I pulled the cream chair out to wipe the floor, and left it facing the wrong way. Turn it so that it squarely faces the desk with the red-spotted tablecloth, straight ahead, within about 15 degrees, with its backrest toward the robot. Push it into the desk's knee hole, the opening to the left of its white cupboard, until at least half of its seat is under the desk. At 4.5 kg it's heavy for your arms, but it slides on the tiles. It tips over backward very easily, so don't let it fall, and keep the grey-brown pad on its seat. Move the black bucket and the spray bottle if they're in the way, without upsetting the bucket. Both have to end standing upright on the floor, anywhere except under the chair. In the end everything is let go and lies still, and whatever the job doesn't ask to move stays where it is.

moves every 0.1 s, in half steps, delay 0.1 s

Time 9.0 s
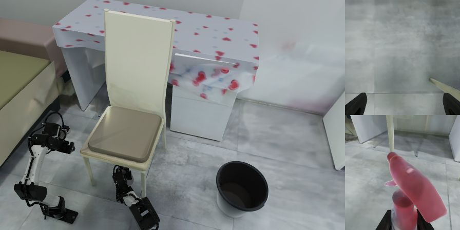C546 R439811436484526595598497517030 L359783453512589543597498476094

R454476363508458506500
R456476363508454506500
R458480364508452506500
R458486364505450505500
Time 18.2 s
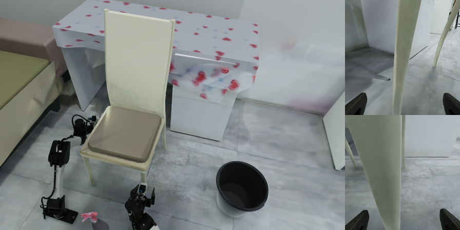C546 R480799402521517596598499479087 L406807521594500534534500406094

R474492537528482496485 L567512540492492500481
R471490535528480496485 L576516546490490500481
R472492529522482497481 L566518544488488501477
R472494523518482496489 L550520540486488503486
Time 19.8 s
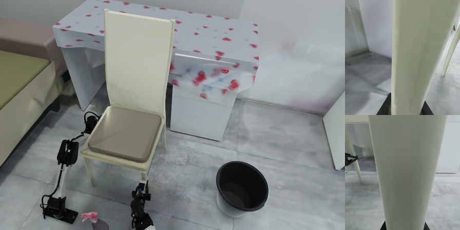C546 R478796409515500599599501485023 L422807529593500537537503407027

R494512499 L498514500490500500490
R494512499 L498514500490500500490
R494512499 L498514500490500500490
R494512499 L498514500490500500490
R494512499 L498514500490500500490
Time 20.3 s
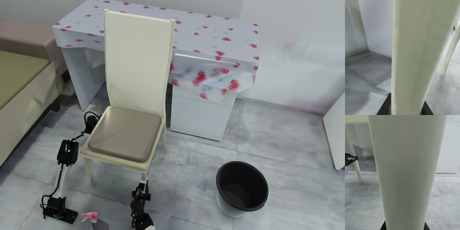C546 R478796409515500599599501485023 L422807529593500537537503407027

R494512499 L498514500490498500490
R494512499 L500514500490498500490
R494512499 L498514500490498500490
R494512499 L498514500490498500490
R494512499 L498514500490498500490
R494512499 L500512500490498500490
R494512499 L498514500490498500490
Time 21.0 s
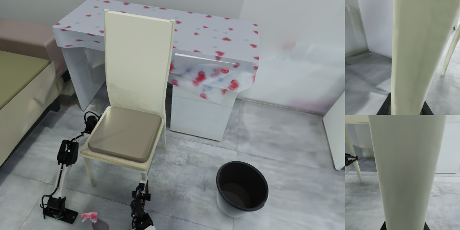C546 R478796409515499599599501485023 L422807529593500537537503407027

R494512499 L498514500490498500490
R494512499 L498514500492500500490
R494512499 L500512500492500500490
R494512499 L500512500492500500490
R494512499 L500512500492500500490
R494512499 L498512500492500500490
R504512499497498497490 L493512496492498500490
R516512500497500497490 L486510493492498500490
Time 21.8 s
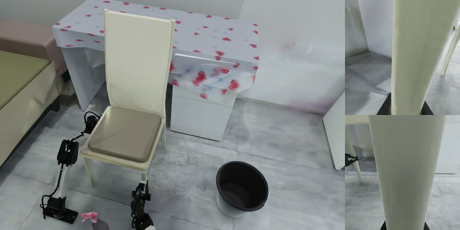C546 R478796409515499599599501485023 L422807529593500537537503407027

R535512502497506497490 L478510485492498500490
R550512503495510497490 L470508476490500500490
R566518503495516497490 L463506472490500500490
R577518505493522497490 L455504467490502500490
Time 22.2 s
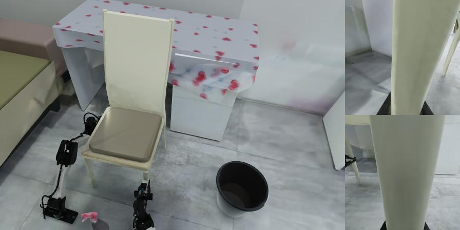C546 R482796410515498599599501485023 L420807527591500542542503409027

R579522504493524497490 L451504466492502500490
R583526503493526497490 L449506465491504498490
R577530503491522498490 L451504466493504497490
R570532502491520498490 L453506468493504497490
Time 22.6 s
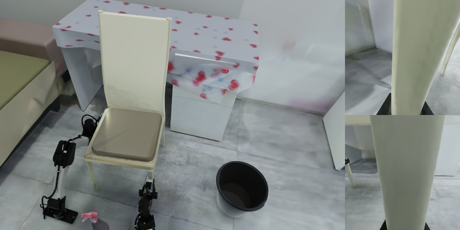C546 R488796412513497599599501487024 L417807523588501547547502412027

R568532503491520498490 L453506468493502497490
R567536505489520498490 L453504468493502496490
R567534507489520498490 L451504468495500495490
R568532509489518498490 L451500468495498495490
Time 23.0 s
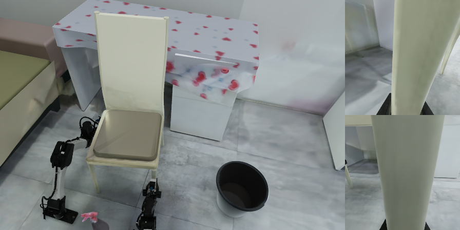C546 R491796413510496599600501490024 L414807520585502552552502415027

R568536511489518498490 L451498468495498495490
R567538513489516498490 L451496466495496495490
R567540515490516500490 L451494466495494495490
R567542515490514500490 L451498464495492495490
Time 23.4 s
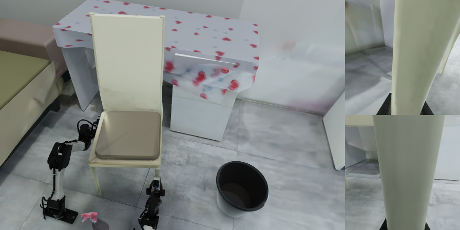C546 R496796415506495600600500494024 L410807516582502558558502418027

R568540519488512501490 L446496463495490495490
R569538521488510501490 L442496454495486495490
R568536525486508501490 L433496452495484495490
R566530528486506501490 L433490444495480495490
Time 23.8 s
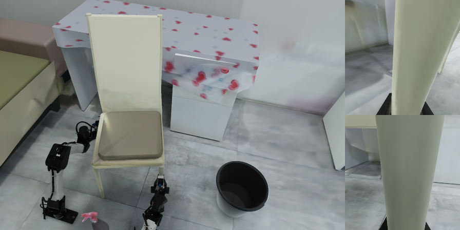C546 R502796419502493600600500498024 L407807511577503564564502423028

R559528533486504501490 L441488458497480495490
R558526536485504499490 L449490467499480494490
R559524540487502499490 L439488459499474494490
R558522544487500499490 L437486449499472494490
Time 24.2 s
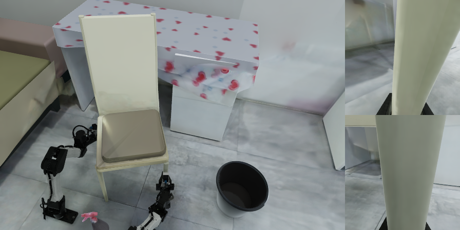C546 R507796425496495600600500504025 L403807507572504569569501428027

R555520549489498498490 L423490444499464494490
R552518554489496498490 L422484432501462494490
R547518559489494498490 L405480419500450492490
R540522567489492498490 L408480413500452492490
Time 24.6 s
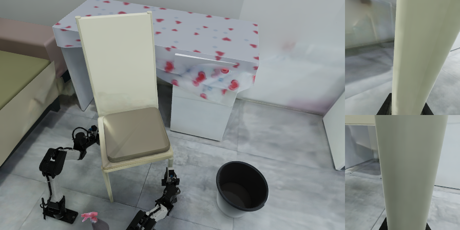C546 R513796433489496599599499511025 L401807503567506574574502433027

R533530572488490501490 L402462416506444490490
R522526575490486500490 L397472401502440491490
R508526578490486500490 L411464443508444490490
R505528581490486500490 L400466425508434490490
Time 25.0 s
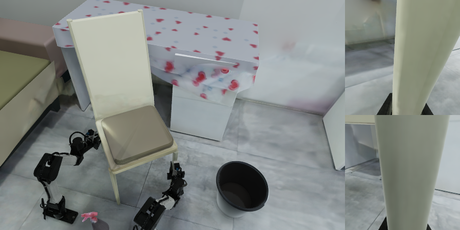C546 R519796443483496599599499517025 L398807498561508579579502439027

R493526586490484500490 L392458406508426490490
R486530565490486500490 L390458398507424488490
R479530540488490501490 L390444407512428489490
R474528522488492501490 L395454412510432489490
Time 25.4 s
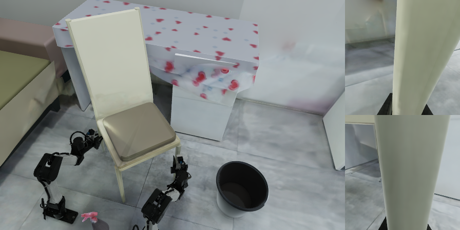C546 R522796452480496598598499520026 L399808499562509578578501437026

R473530517488492501490 L392440398514424489490
R472526513488490501490 L389446384510420489490
R472530511490490500490 L393446404510430489490
R500500500500500500490 L500500500500500500490
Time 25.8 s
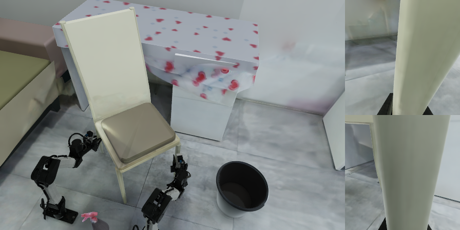C546 R522796453481496598598499519026 L396808495555510583583500445027

R500500500500500500490 L500500500500500500490
R496502501 L507486513506504499490
R490498502 L503494503
R492498500 L500494502
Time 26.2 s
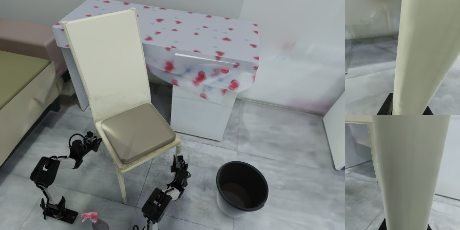C546 R523796453482496598598499518026 L396808493554511583584500445027

R492498500 L500494502
R494498512 L496494493502500500490
R497500521 L490494484502496500490
R500502537 L483494471502490500490
R504504551 L477496462502486500490
R504508561 L474496459504484499490
R505510565498502499490 L476496460504482499490
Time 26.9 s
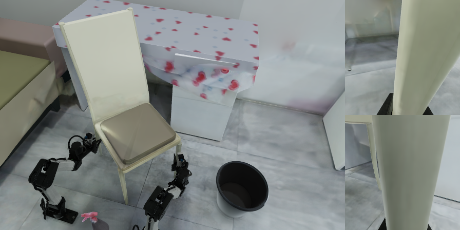C546 R523796457478495597598499522026 L394808490550512586586500449027

R503510565498500499490 L474494451504478499490
R497514568496498499490 L469492446506474499490
R493514567496496499490 L471488455506476499490
R495514567494494499490 L477482464508478498490
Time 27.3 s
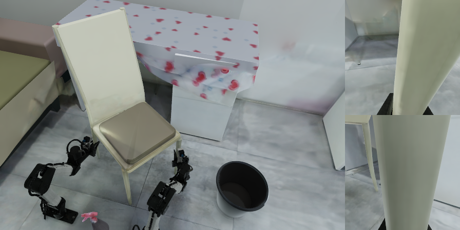C546 R522796465473494596596498527026 L390808483541512590591500459027

R491518568494494499490 L480482466508478498490
R488522571492492500490 L477486464508476498490
R482526574492492500490 L476482458510474498490
R477524575492492500490 L474470449512470499490
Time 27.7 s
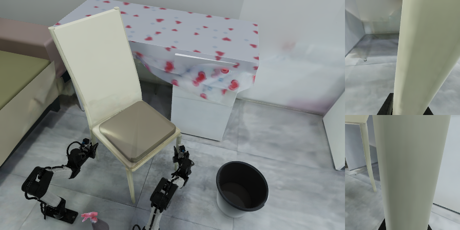C546 R523796473467494594594498533026 L390808481536512593593500464027

R471528577492490500490 L467474446512466499490
R466532576490490500490 L471470455514468499490
R462534577490490500490 L469474454514466499490
R460538575490490500490 L468478468514470499490
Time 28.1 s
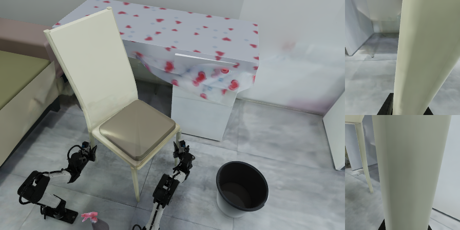C546 R521796482461494592592498539026 L388808474526512596597500474026

R460538573490490500490 L472468468516470498490
R454542576487490499490 L469468466516466500490
R452546575487490499490 L469466472516470500490
R452550575487492499490 L470458468518468500490
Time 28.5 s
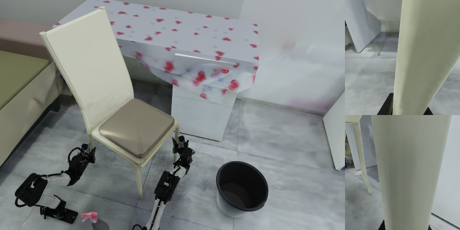C546 R519796490456494590590498544026 L387808472519512597598500480026

R448550576487492499490 L466460467518464500490
R442548577485492499490 L465458463518462500490
R440552576485492499490 L465456475518468500490
R444552575485494499490 L467458483518470500490
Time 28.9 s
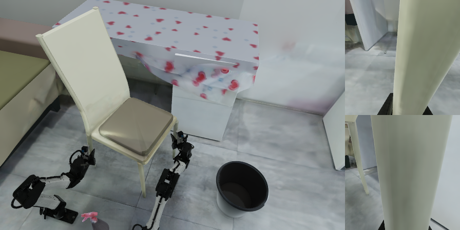C546 R516796498451494587587498549026 L386808467510511599599501490026

R443552571485494499490 L470454486518472500490
R443548571485496499490 L471446482520470499490
R440552569484496500490 L467442481520468499490
R439550566484498500490 L469434481523468501490
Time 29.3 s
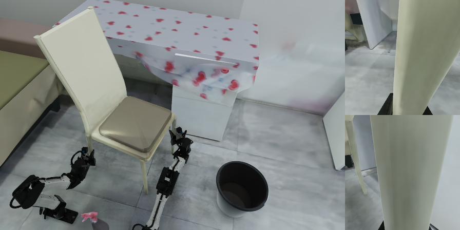C546 R514796506447495585585498553026 L386808467506512599600501494025

R443550554484498500490 L467436483523470501490
R446550550484500500490 L467434489522474499490
R447552547485502499490 L470434493524476498490
R449552547485502499490 L470432493524476498490
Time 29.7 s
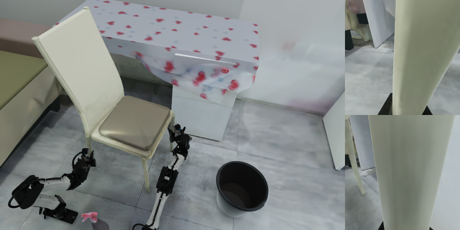C546 R511797510445496584584498555026 L385808464500512599600503500025

R451554544486502501490 L470430495524478498490
R453558544486502501490 L470428497524478498490
R453558544486504501490 L472426496524478498490
R453558544485504499490 L472424496524478498490
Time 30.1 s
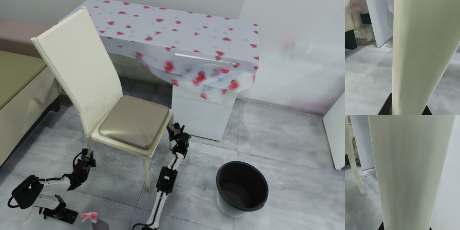C546 R510797512444496583583498556026 L385808464497512599600503502025

R454562541485504499490 L472422496526480498490
R457562537485504499490 L473422498526480496490
R461560534485506499490 L475420500526482496490
R462558531485506499490 L475418500526482496490
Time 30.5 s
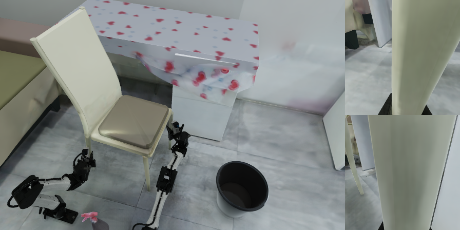C546 R509797514443496582582498557026 L384808463496512599600504503025

R462558531486506501490 L475418500526482496490
R500500500500500500490 L500500500500500500490
hold
R496502501 L500496502
R494504501 L499494502
R494504501 L499492504
R495504503 L499490504
